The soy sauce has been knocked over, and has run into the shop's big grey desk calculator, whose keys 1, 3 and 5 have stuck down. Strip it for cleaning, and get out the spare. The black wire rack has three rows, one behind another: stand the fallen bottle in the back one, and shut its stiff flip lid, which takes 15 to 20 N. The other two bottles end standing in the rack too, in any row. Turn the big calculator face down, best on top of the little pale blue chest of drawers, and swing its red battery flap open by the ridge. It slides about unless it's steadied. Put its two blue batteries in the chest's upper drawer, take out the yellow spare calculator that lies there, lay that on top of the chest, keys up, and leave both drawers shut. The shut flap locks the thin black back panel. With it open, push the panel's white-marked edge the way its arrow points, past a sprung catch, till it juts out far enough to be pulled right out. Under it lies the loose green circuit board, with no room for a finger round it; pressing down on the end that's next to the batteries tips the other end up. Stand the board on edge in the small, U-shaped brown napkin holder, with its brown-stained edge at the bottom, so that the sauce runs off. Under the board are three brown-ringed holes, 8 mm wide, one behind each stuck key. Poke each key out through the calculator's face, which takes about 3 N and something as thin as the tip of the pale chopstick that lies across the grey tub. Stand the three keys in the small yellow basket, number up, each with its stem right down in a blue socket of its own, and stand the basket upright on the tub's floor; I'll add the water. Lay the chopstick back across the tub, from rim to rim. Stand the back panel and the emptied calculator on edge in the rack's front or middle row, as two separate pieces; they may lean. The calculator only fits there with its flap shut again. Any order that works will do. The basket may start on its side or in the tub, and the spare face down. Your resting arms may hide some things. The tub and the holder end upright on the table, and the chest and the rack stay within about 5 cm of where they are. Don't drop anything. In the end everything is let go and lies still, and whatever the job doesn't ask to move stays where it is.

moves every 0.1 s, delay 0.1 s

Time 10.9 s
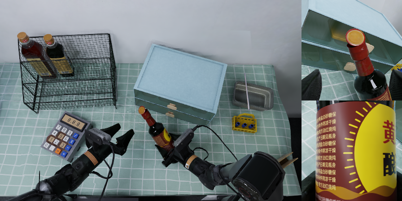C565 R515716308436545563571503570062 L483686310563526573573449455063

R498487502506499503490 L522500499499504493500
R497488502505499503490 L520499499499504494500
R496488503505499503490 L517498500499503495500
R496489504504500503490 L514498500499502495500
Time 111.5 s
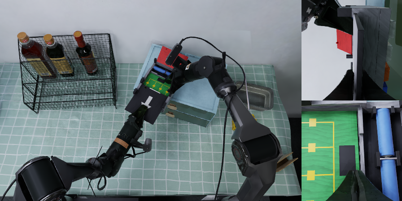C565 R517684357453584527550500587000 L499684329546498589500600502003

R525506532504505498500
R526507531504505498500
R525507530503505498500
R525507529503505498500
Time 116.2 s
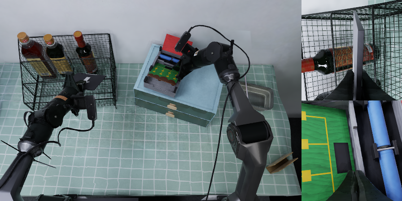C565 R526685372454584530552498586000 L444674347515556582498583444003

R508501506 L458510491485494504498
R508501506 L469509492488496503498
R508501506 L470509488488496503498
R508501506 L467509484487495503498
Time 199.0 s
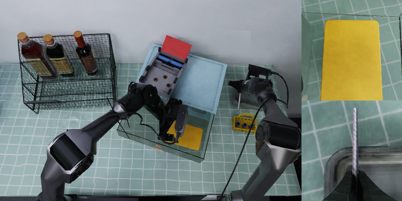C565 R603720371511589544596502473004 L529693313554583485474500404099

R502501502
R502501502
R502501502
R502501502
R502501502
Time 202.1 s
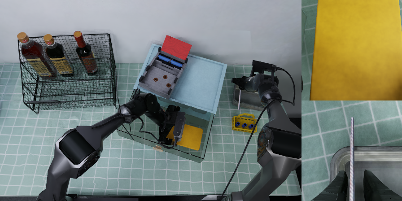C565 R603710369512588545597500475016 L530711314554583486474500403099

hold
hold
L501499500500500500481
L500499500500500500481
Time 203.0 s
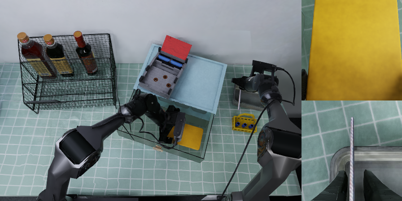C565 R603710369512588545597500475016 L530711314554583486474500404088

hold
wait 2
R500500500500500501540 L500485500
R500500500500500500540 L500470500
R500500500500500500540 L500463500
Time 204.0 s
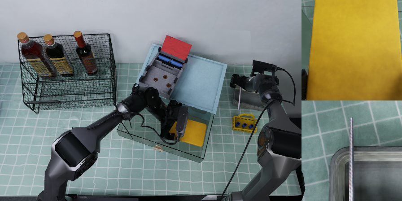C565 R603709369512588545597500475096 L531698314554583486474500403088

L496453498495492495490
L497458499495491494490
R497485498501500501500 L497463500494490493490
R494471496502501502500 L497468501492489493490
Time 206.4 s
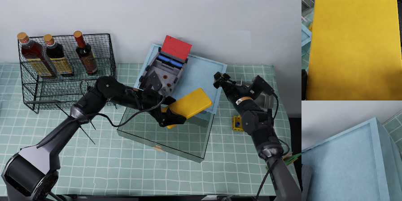C565 R568671349491553584576558471098 L524654314589546495523447419088

R463476502520497514500 L486467506485485486490
R464476498519496515500 L484467506485485486490
R465475495518496517500 L483467506484485486490
R466475491517495518500 L482468507484486486490
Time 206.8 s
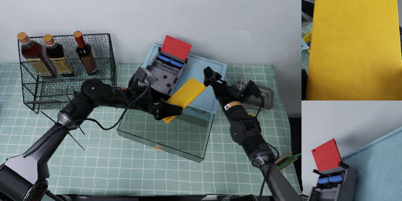C565 R556663349481532593566575488098 L520645315594533503527431433088

R466475488516494518500 L482469507484486485490
R467476485515493518500 L480470506485487485490
R468476482515492518500 L479470506485487485490
R471476479514491519500 L485478505490491489490
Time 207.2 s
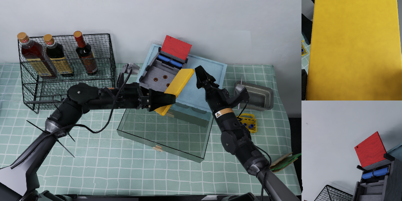C565 R545655345470510595549587506098 L515637317597520513524416451088

R472476477513490519500 L491486503495495493490
R474477474512489519500 L496492502499498497490
R474478472512488518500 L497495501
R476478470511487518500 L497495501
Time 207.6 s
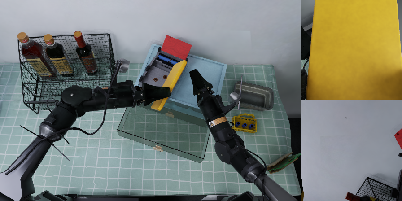C565 R535646337459487590523594524098 L512634318597515518521411458088

R478479468511487517500 L497495500
R486486477508491511500 L497495500
R488488478507491510500 L498496500
R489490479506491510500 L499497500
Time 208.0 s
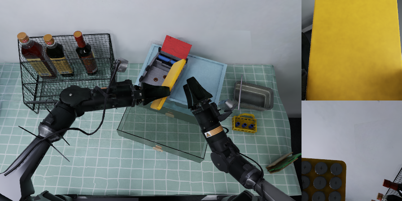C565 R530641329453472584505594534098 L512633318597514519521412458088

R489490478506491510500
R492493484504493506500
R494495486504494505500
R494496486503494504500
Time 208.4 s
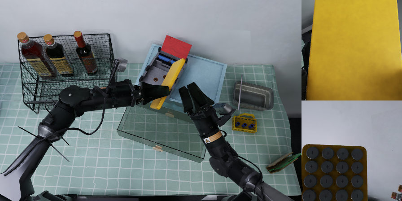C565 R528637324450463579492592538098 L512633318597514519521411459088

R494497487503495504500
R494497488503495504500
R495498489503496503500
R496498489502496503500
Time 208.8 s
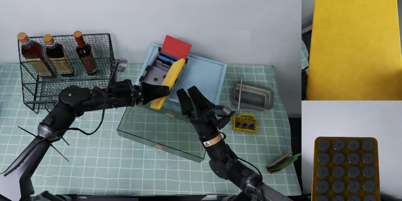C565 R527636321449459575485591540098 L512633318597514519521411459088

R496499489502496503500
R496499491502496503500
R497501494502497502500
R498502496
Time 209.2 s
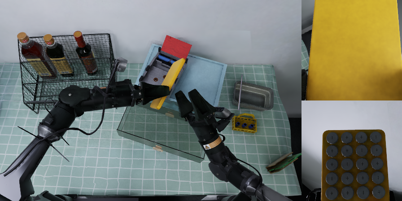C565 R526634318448455573479589540098 L512632318597514519521411458088

R497503497
R497504498
R497504499
R497504499
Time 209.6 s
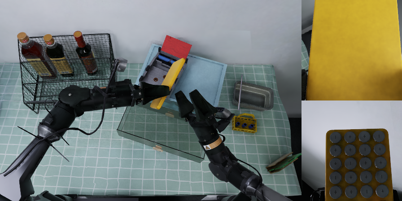C565 R526634317448454572478589541098 L512632318597514519521411458088

R497504499
R498504500
R498503501
R499502501
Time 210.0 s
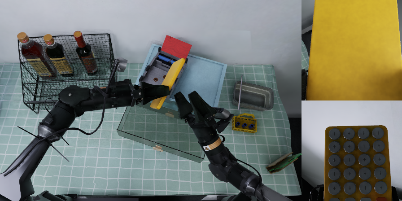C565 R525634317447454571478588541098 L512632318597514519521411458088

hold
hold
hold
R494495507
R488491514
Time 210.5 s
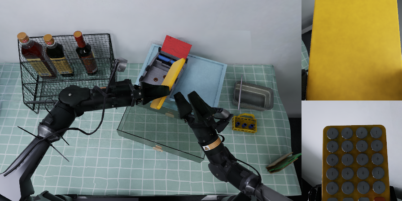C565 R525635317447454571479589541098 L512632318597514519520411458088

R490491512
R491490511
R491491512
R490490514
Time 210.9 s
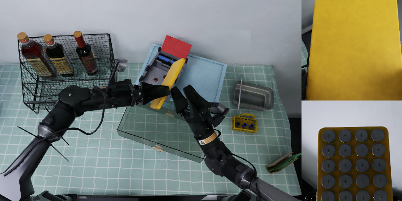C565 R522633321447454571478588541098 L512632318597514519520411458088

R491491513
R493492511
R496494507
R496494506
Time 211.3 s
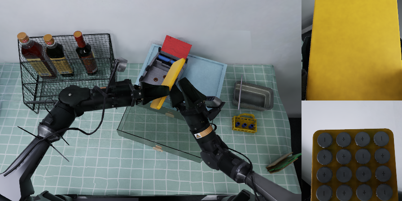C565 R519630324447454571478589541098 L512632318597514519520411458088

R496495507
R495494508
R495494508
R496494507
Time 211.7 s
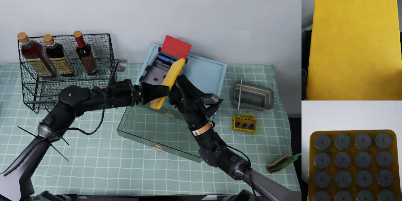C565 R518629326446454571478589541098 L512632318597514519520411458088

R498495505
R499497503
R500497502
R500497502
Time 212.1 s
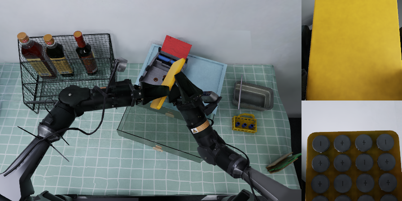C565 R517629327446454571478589541098 L512632318597514519520411458088

R500497502
R501498501
hold
hold
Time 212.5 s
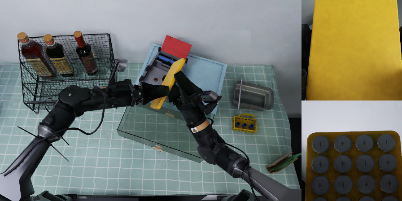C565 R516628327446454571478589541098 L512632318597514519520411458088

hold
hold
hold
R501499500500501500481
R500499500500501500481
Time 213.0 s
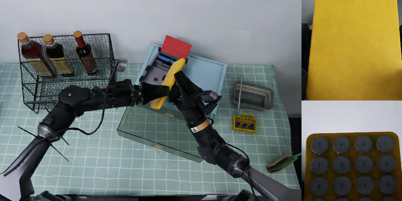C565 R517628328446455571479589541094 L512632318597514519521411458088

R500499500500501500490
R500500500500501500492
R500500500500501500492
R500500500500500500492
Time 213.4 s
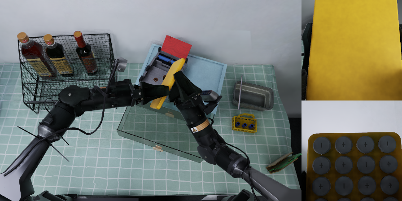C565 R517628328447454571479589541088 L511632318597514519521411458088

hold
hold
hold
hold
L500500500500500500514
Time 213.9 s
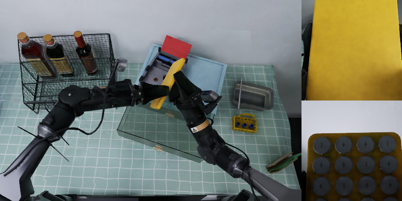C565 R517628328447455571479589541088 L511632318597514519521411458088

L500500500500500500513
L500500500500500500509
L500502501
R501498499 L486504498498500501500
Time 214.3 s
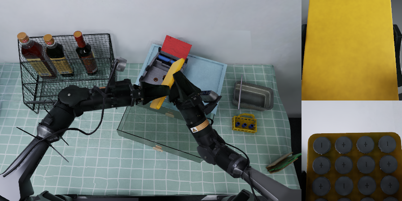C565 R516629328446455572480589540088 L511631318597513519520412458099

L471505494498500502500
L461506491497500503500
R515500503 L470519487494501508500
R530502506500500500490 L483532486491502511500
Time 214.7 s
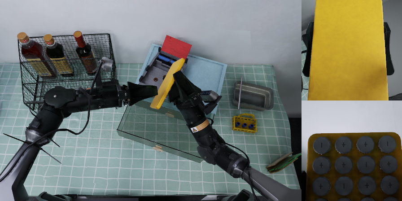C565 R517629328447455572480589540088 L503630316597513519521412458099

R539503507 L490541487489502514500
R527501502 L494534491491501511500
R520505511498502494490 L497537491490500512500
R518508521496505490490 L500542489489500514500
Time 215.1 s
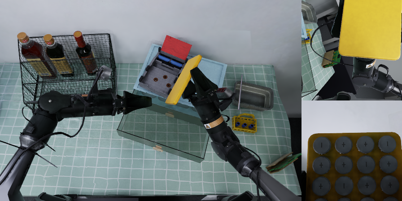C565 R528630332448456573481590540088 L499639312595526516530411465099

R517509524495506489490 L500542490490500514500
R510509527494507488490 L500545489490500516500
R504511530493508487490 L499547489490499517500
R502512528494508487490 L498543490491498516500
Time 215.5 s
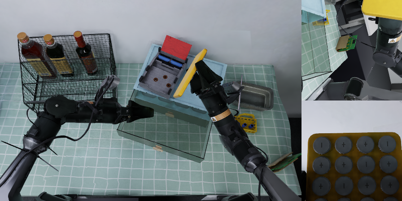C565 R533632339448466578494593537088 L500650308591541510542413473099

R502513528493508486490 L495545489492498517500
R502514529493508485490 L493546489493498519500
R501512525493507486490 L493542490495498517500
R502513525493507485490 L490543490496497518500
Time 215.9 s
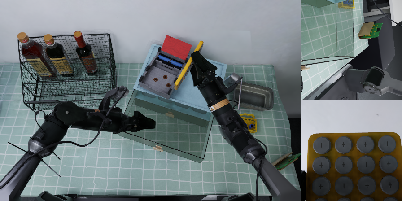C565 R533636348451480585511595529088 L499662303582557506557420481099

R504514525492508484490 L487545490496497519500
R504512521494507486490 L488540492497497517500
R505514521493507485490 L485541492498496518500
R506515523492507485490 L483542491500496520500
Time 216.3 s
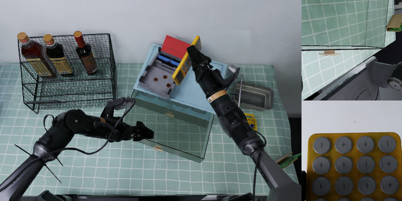C565 R534640355455494589530593521088 L496674299570571504571431485099

R506512519493506488490 L485536493501497517500
R507513518491506486490 L481537495503497519500
R509515519490506484490 L478539496505497521500
R507511515492505488490 L482531498504498516500
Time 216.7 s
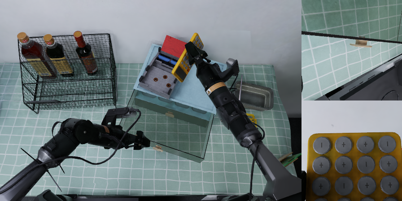C565 R536644361461509592546588511088 L491684296555583506583446485099

R509514514491504487490 L480530500507498516500
R511516515489504485490 L478532501510499518500
R513518516487505481490 L477532503514499520500
R515519514487506479490 L477530506517500520500
